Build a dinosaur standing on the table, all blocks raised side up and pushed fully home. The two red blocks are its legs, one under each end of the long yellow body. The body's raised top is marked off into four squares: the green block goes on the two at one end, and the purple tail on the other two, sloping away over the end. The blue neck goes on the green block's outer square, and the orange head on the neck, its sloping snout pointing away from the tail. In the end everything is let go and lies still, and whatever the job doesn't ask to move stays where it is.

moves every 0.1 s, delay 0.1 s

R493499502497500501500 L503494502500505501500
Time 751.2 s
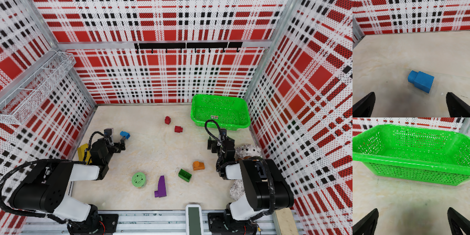C550 R560686366505534594600493497094 L409686363497531595599511500093

R486499504494501501500 L506488504499510501500
R476496508490502502485 L510478506499516502464
R472490511489503502485 L514465509501521503464
R470489512486505503491 L519459508501526504480
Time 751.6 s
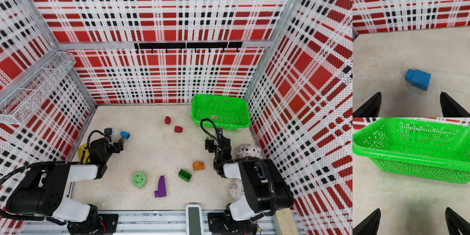C550 R554687367503540592600493500084 L410685364505533594599511491067

R469495509482507503500 L523462504499529504500
R467500506479508503500 L526467499497530505500
R466503504477508503500 L528469495496531505500
R467509503474508502500 L528470491496532505500
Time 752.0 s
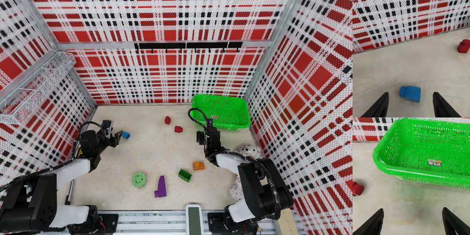C550 R540681373501550587600498500079 L414672367526533591594514468057

R467513501472508501500 L527469487497532504500
R468513499472508501500 L527469483497532504500
R469511497473508500500 L528469479497532504500
R471510496474508500500 L528469476497532504500
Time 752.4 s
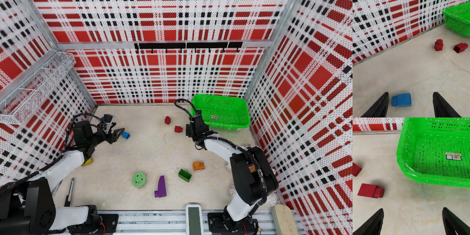C550 R526680378501567574600502497079 L421663366549537579580517443057

R473510495475507499500 L527470472498532503500
R475510493477506499500 L526475467497531503500
R475510492477505499500 L525480463496531503500
R475510491478505500500 L523488459495531503500
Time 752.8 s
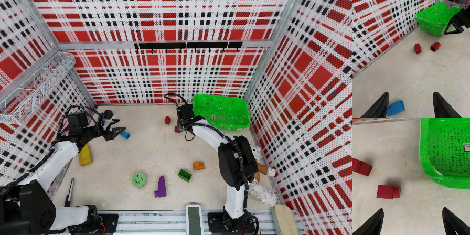C550 R515680382503580560600503492079 L428652362567540562560520422057

R475509492479504500500 L522493456495532502500
R478511491480504500500 L519503453494532502500
R480512490480503500500 L517507451494531501500
R486518490481503499500 L514514452495531501500
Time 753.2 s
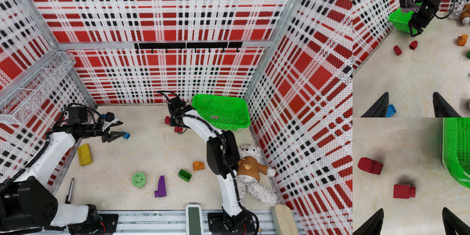C550 R505681385502587548599504489079 L433651353579546540534520408057

R491523490481503499500 L512517454496531500500
R498530490484502498500 L511518461497529499500
R502534491486502498500 L512517467497527498500
R506530492490501498500 L518511475498521497500
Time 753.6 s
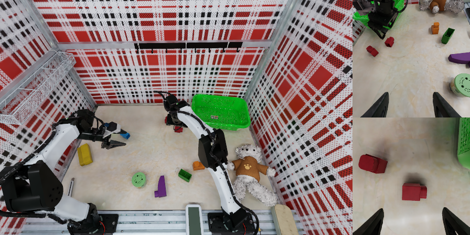C550 R500686386501593537599504487079 L435659344584552515507517402057

R504522496493501499500 L524507482499515497500
R504512497496501499500 L524502487499509497500
R504508498497501499500 L519501491498504497500
R505508498497501498500 L510501494497501497500
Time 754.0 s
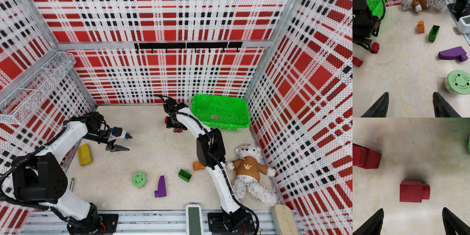C550 R500692385501594533599503487079 L441663340586552501491518402057

R505508497497501498500 L506498495497500497500
R505508497497501498500 L504496495497499497500
R505508497497501498500 L504496493496500497500
R505507497497501498500 L504496492496500497500
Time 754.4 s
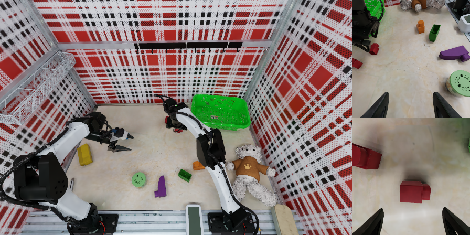C550 R500692385501594533599503487079 L442664341586552502490519402057

R505505497498501499500 L504495492496500497500
R503501498 L503495492496500497500
R502499498 L503494493496500497500
R501499497 L502494495498500497500
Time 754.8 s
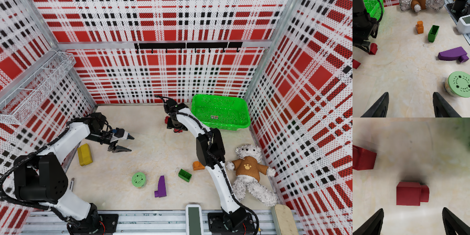C550 R501694385502595531599502486079 L443664340586551500490517402057

R501499498 L501496497
R500498498 L501497499
R500496499
R500496500
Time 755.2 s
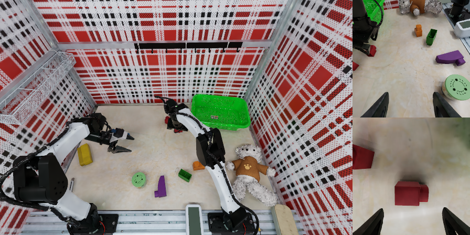C550 R501695384503595530599502486079 L443663338587549500491516402057

R499495500
R499494501
R499494501
R499501506501502500500
R499507510501504500500
R499510513501505500500
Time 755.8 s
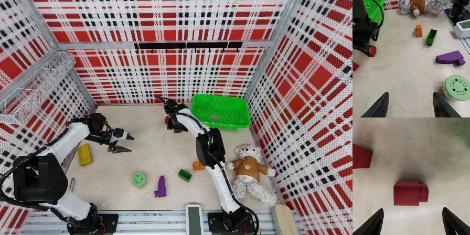C550 R501694384503595530599502485079 L443663338587549500491516402057

R500518512500504499500
R503526508498502498500
R505527506498501498500
R504524506
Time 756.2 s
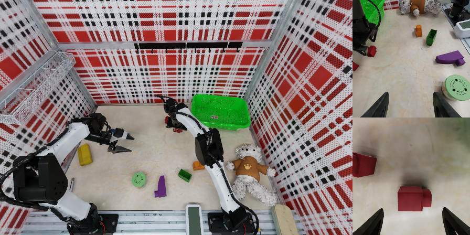C550 R500695387502595531598503482079 L443663338587549500491516402057

R503522506
R502524505
R502527505
R502527504498500498500
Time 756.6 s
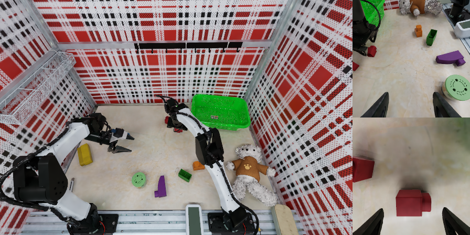C550 R501696388502595532598504482079 L443663338587549500491516402057

R503525503497500498483
R502523502497500498483
R502520502498500498490
R501518502
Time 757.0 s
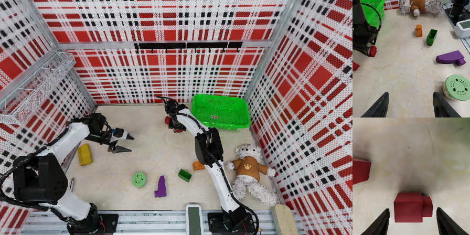C550 R501699388502595532598504481063 L443663339587549500491516402057

R501517502
R501515502
R502510501499500498460
R501503502500500499460
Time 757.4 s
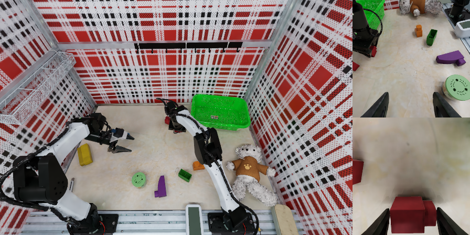C550 R501703388504595530598502481057 L443663339587549500491516402057

R500497503501500500460
R500497503501500500460
R500497502501500500460
R501497501
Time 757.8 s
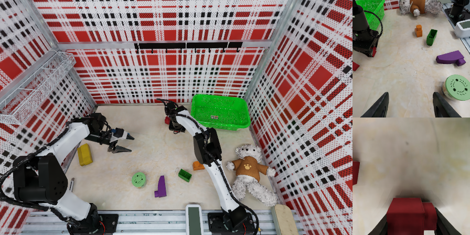C550 R501704388504595530598502481051 L443663339587549500491516402057

R500497501
R500497500
R500498500
hold
hold
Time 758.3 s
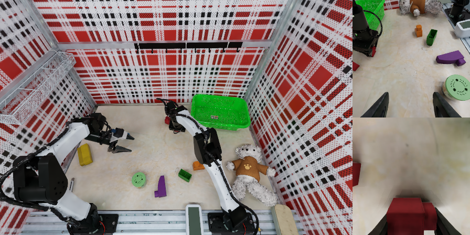C550 R502703389504595530598502481051 L443663339587549500491516402057

R499479501503500501490
R499460502505500502490
R498452502505498503490
R497445501505496504490
R495449496505489505490
R494454491505483507490
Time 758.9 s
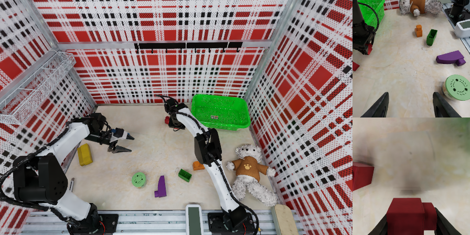C550 R501696390502594533598504483051 L443663339587549500491516402057

R489460485507475509490
R483466484509470511490
R475469485512464513490
R469469487516460515490
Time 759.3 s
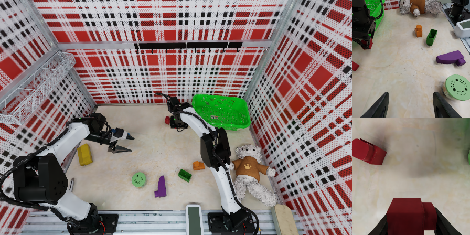C550 R501689384492594534600507504051 L443663339587549500491516402057

R465470485520456516490
R463468484523453516490
R461466484528451516490
R459464484531450517490
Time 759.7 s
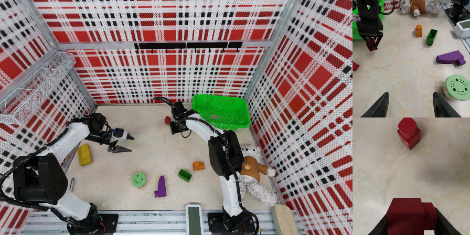C550 R495687376469588536590514542051 L443663339587549500491516402057

R460465482534450516490
R459464481537450516490
R460463480540451516490
R461462478541452516490
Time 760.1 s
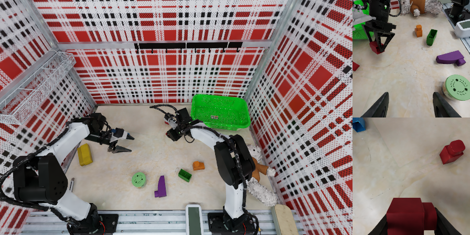C550 R488685369445575536561507579051 L443663339587549500491516402057

R461461476544453515490
R462460474545454515490
R463460472547456516490
R464460471548457516490
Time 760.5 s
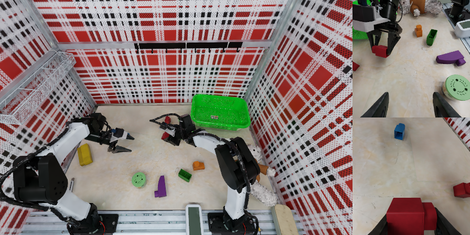C550 R480683363425558531525482595051 L443663339587549500491516402057

R465460468550458516490
R464462465551459516490
R466467463549461516490
R469474462547463515490
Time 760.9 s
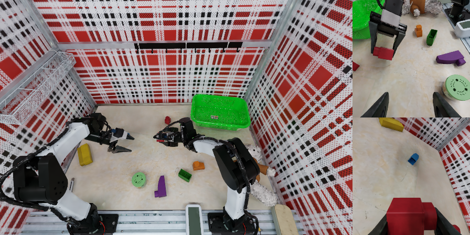C550 R472676358410538522497444582051 L443663339587549500491516402057

R473482463544467514490
R476487463542469513490
R478488463541471513490
R479488464540473513490
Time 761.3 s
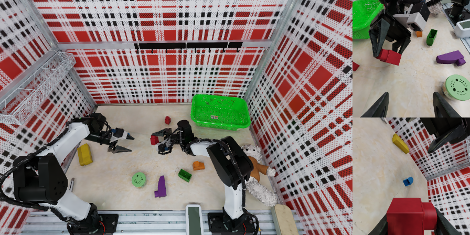C550 R465672352403522509485415550051 L443663339587549500491516402057

R481488465538475513490
R482489466537476513490
R485489470532479512490
R486488474529481511490
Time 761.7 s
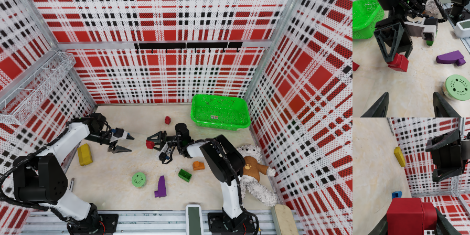C550 R459671345401512495487402516051 L443663339587549500491516402057

R487488478524484510490
R488489481520486508490
R487493482514489506490
R486495484510491504490
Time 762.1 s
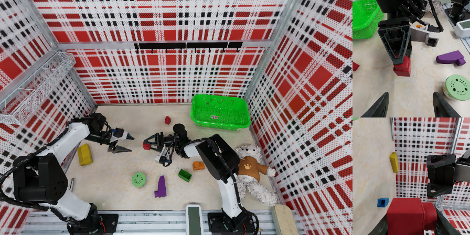C550 R456669342401507487494400493051 L443663339587549500491516402057

R489496485506492503490
R493497487504493502490
R496498489502494502490
R497499490501494502490
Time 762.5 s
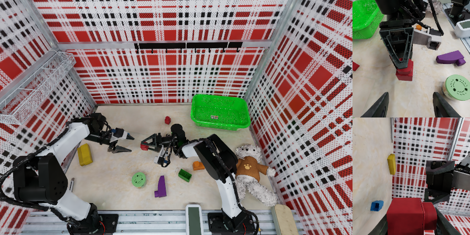C550 R453668341401506485496401487051 L443663339587549500491516402057

R497498490501494501490
R497498489501494501490
R498497490501495501490
R498499493500497501490
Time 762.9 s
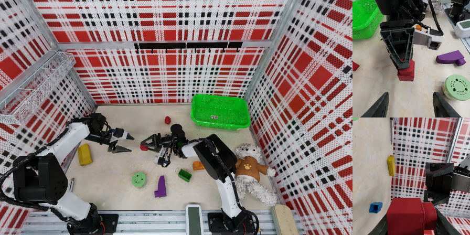C550 R453668340402506482497401486051 L443663339587549500491516402057

R499499496
hold
hold
R500502500
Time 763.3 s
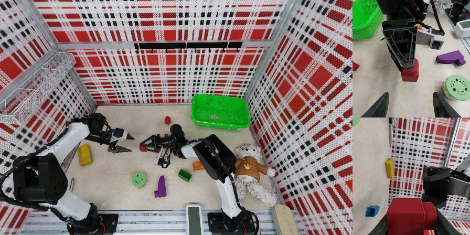C550 R452667338402505480499401485051 L443663339587549500491516402057

R500503500
R501503500
R501502500
R501502500
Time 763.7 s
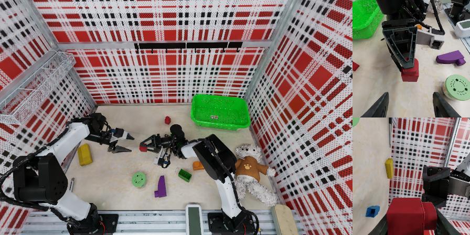C550 R452667338402504480498401486051 L443663339587549500491516402057

R501502501
R501502500
R501502500
R501502500 L507503500
L513506501500499499500
L517508501
L513503503
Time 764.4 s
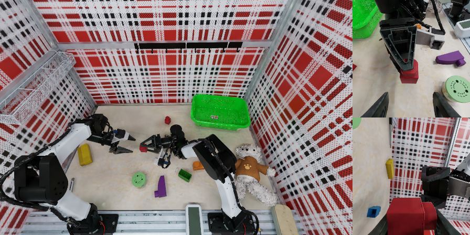C550 R452668338402505480498401486051 L445665338587549499490514402057

L511499506503499499500
L509499506503499499500
L510500504
L508500502
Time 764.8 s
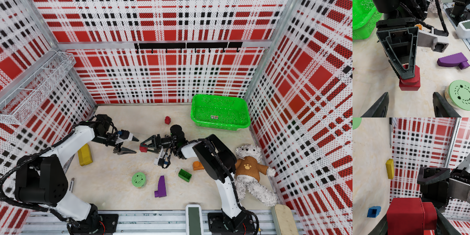C550 R452668338402505480498401486051 L449667338587549499490515402057

L508500503
L508500503
L508500502
L506498502
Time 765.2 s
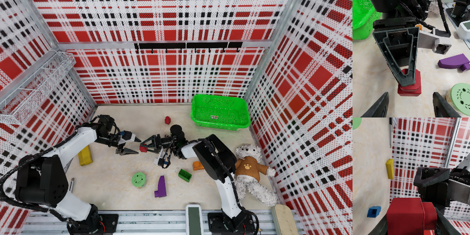C550 R452668338402505480498401486051 L451668338587549499490515402057

L503497503
L502496503
L501496502
L501496502
